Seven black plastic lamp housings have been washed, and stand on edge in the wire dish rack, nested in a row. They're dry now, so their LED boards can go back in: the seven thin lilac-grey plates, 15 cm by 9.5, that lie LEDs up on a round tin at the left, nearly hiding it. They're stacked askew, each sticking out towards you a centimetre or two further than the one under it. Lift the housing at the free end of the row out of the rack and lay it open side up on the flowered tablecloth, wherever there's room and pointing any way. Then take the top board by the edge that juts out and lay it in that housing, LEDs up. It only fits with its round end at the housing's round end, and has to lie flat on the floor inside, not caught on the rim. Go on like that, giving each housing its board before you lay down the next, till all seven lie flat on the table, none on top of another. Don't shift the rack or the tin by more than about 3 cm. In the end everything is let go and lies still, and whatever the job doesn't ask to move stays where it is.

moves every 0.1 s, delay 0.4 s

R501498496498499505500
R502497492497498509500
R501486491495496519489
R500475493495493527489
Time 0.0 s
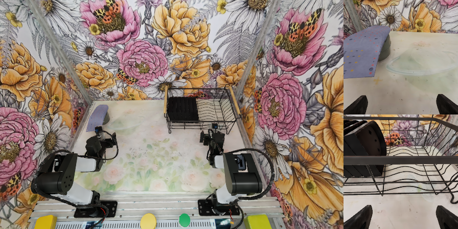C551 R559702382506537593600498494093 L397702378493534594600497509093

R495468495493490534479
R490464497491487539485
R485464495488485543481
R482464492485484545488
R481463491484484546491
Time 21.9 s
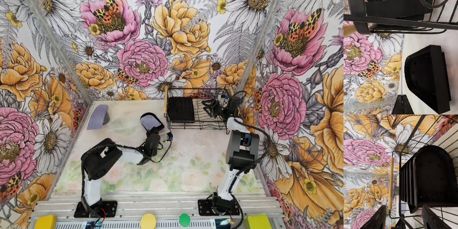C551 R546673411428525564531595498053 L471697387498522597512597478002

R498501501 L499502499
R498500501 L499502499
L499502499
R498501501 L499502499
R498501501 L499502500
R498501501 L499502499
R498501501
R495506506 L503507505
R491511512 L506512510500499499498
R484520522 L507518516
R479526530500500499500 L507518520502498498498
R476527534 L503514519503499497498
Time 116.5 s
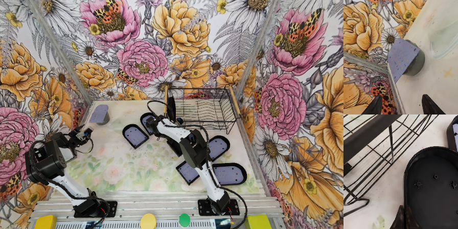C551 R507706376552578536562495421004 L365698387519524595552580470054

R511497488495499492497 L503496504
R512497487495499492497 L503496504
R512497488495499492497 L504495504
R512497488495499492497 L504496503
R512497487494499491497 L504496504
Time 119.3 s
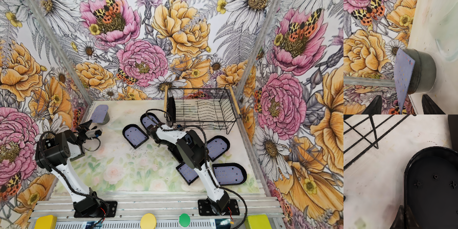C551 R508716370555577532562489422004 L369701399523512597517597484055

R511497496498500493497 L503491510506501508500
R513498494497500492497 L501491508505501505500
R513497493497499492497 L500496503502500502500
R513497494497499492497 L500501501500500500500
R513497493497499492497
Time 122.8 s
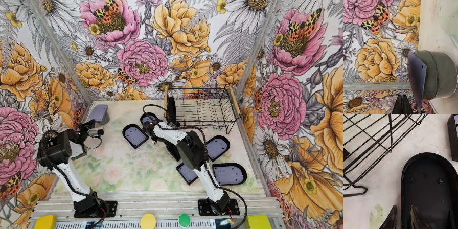C551 R503705370548581534563495422021 L373693398523505597504600494002

R494476508504486540510 L576495459492519498498
R490474514509484541506 L572499459492518499498
R490469520515483540500 L572501458493518500498
R491462524521482539500 L571502457493519500498
R492455528526481537500 L570503456494519501498
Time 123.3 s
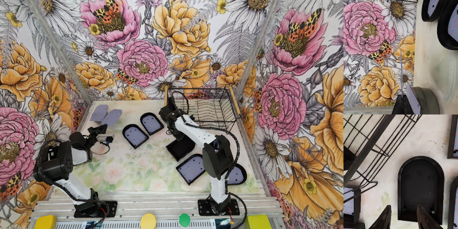C551 R511691370509595531561520423041 L404689383545511589506599484002

R494451530530481535500 L568503456494519502498
R497448532534480531500 L567503456495518503498
R500446531538479529500 L565503457496518504498
R501450534540478525500 L566501462497517505498
R501453536541478522500 L567500468498515505498
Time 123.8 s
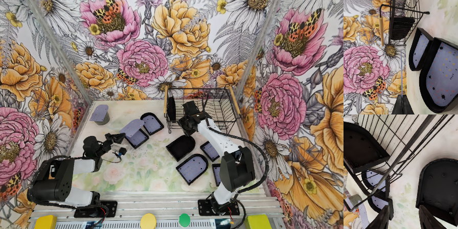C551 R514682379465581547552559438044 L435689365569517571500597476002

R494456542540479516500 L569499474500512506498
R488465546537480512500 L571494480504509506498
R481483543528485507500 L567494491506504505498
R479489541522490505500 L562495499508500503498
R480486533518494503500 L548500510507496502498
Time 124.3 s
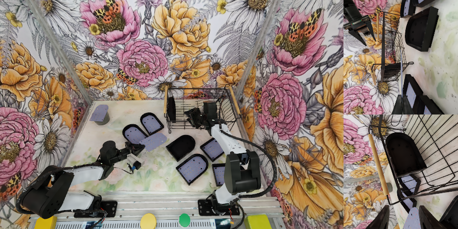C551 R519672394437545564537589474044 L466691347585525546486596474002

R481484527515495502500 L539502516508495499498
R484482515512496502500 L526502521508494497498
R490480508510497502500 L519501521507496495498
R495481504508498502500 L512490516507497494498
R497482503508498501500 L510480511507499493498
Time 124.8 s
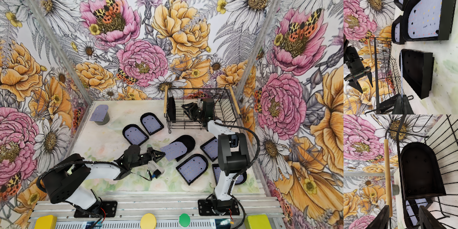C551 R514678410430532563534594491044 L491698341586533539474594478002

R497483503507498501500 L508474508507499493498
R496484502507498501500 L508475507506500493498
R496484502507498501500 L507477506506500494498
R497484502507498501500 L507478506505500494498
R497485502506498501500 L507478506505500494498
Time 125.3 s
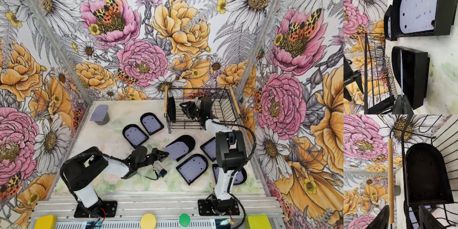C551 R512677411429530564534594494044 L493704345584533543474594478002

R497485502506498501500 L507479506505500494498
R497485502506498501500 L507479505505501494498
R497485502506498501500 L507479505505501495498
R497485502506498501500 L507480505505501495498
R497486501506498501500 L507481505505501495498
R497490500505498501500 L506481505504501495498
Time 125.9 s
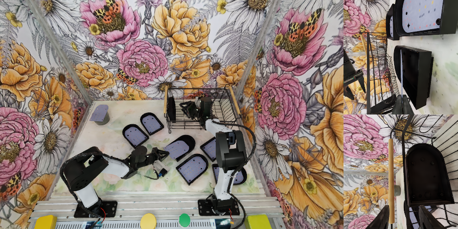C551 R512677411429530564534594494044 L494703346584532544475594479002

R497493499503498501500 L506481505504501495498
R497495498 L507481505504501495498
R497497498 L507481504504501495498
R498497498 L507481504504501495498
R498497498 L506481505504501495498
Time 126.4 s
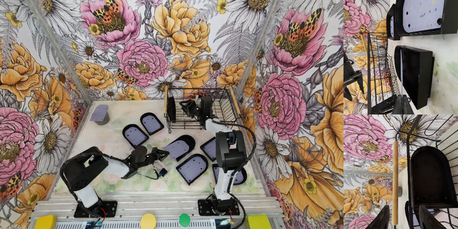C551 R512674412429526565533594498044 L494703346584532544475595479002

R497497498 L506481505504500495498
R498498498 L506481505504501495498
R498498498 L506481505504501495498
R498498498 L506481505504501495498
R498498498 L507481504504501495498
R498498498 L507481504504501495498
R498498498 L506483503504501495498
R498499499 L504485503503501496498
R499499499 L504486502503501496498
L504486502503501496498
L505486502503501496498
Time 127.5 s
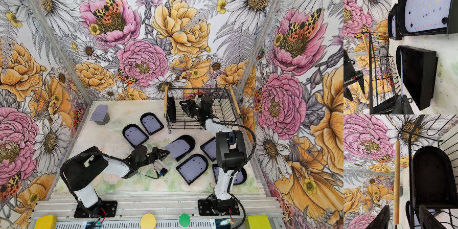C551 R512673412428525564533595500044 L494702346584531544476595480002

L504486502503501496498
L504487502503501496498
L504487502503501496498
L504487502503501497498
L504488502503501497498
L504488502502501497498
L504488502502501497498
L504488502502501497498
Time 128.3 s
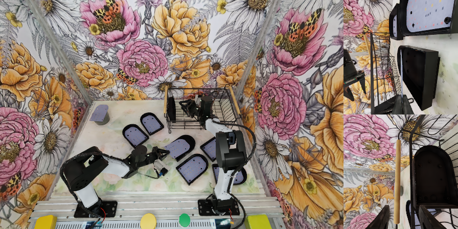C551 R511673412427525564532595500044 L494702346584530544476595481002

L504488502502501497498
L504488502502501497498
L503489502502501497498
L502491500502501498498
L501493499
L501494499
R498505507500502499500 L504495505502501496498
R496510514 L507497510503501495498
R488518525500503499500 L512503513502501494498
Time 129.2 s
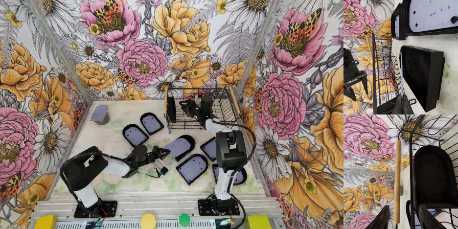C551 R511673412427525564532595500044 L495700347585529544477596482002

R483527535500503499500 L512512516501500494498
R478532538499504499500 L510514514500500495498
R477531538499504500500 L508513512500500496498
R480524531499504500500 L507507510500500496498
R483518526498504499500 L507505509501500496498
R487512519499504499500 L503503507
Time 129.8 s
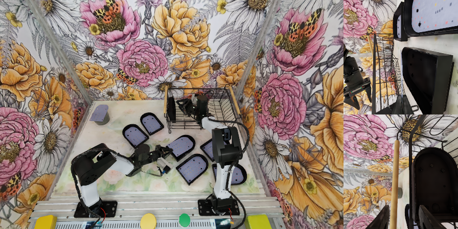C551 R505679420427525564533594500044 L500704351586525544480597484002

R488509515499504499500 L500503504
R494511509497503499500 L499505502499499500498
R499512507497503499500 L499508500499499502498
R503510505498502500500 L499509500
R503508505499501501500 L499509501
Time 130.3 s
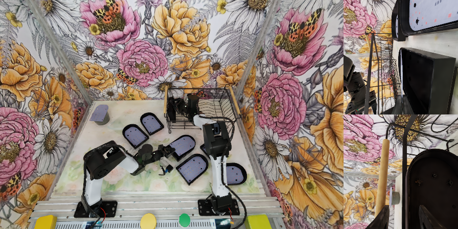C551 R496685428428525564533594501044 L502707353587522544483597485002

R503508505 L498509501
R503508505 L498509501
R503507504 L498509501
R503507504 L498509501
R503507504 L498509501
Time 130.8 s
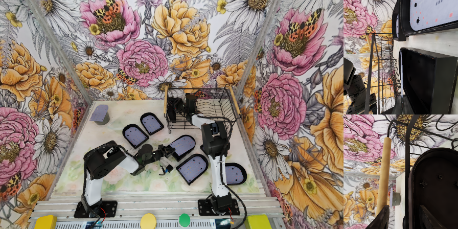C551 R494685428428525564533594501044 L502706353587522544483597485002

R503507504 L499508501
R503507504 L499505501
R503507504 L499502501
R503507504
R503507504
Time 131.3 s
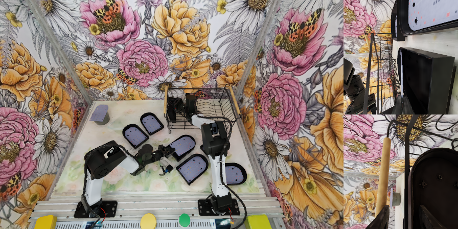C551 R494685429427524564533595501044 L502708353587523544482597484002

R503506503
R502504502
R502500501
R502499501
hold
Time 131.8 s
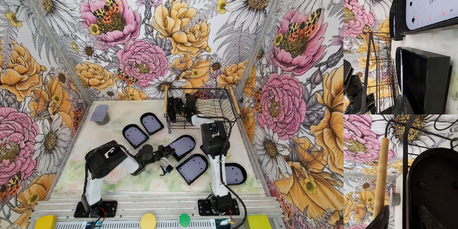C551 R494687429428525564533595500044 L502708353587524544482597484002

R501499501500500500460 L500500500500500500514
R501499501500500500460 L500500500500500500508
R501499501500500500477 L500500500500500500505
hold
R501498501
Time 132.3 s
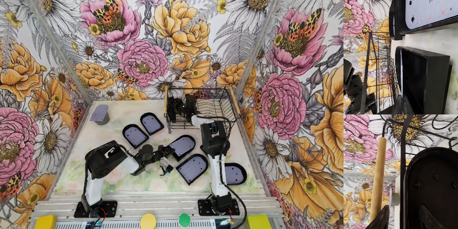C551 R494687429427525564533595500023 L502709353586524544481597484004

R501498500
R501498500
R512491498502500499497 L499495499498499501500
R522484497 L497491497495499502500
R528476494505500496497 L496489497492499504500
R531469490506501494497 L495485496491499505500
R518452480513502484497 L487487489488498505500
